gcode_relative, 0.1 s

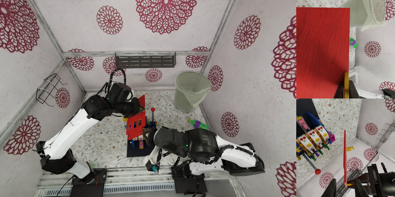R 99 -55 382, 51 61 -61, 1 70 71, 28. L 241 -31 384, 35 -66 -66, -2 -71 70, 6. Camera -116 -46 884, 65 -3 -76, -4 -100 0

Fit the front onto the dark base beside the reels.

T1 G91 G1 X0.0 Y0.0 Z0.0 A0.0 B0.0 C0.0 S27.4
T2 G91 G1 X0.0 Y0.0 Z0.0 A0.0 B0.0 C0.0 S0.0
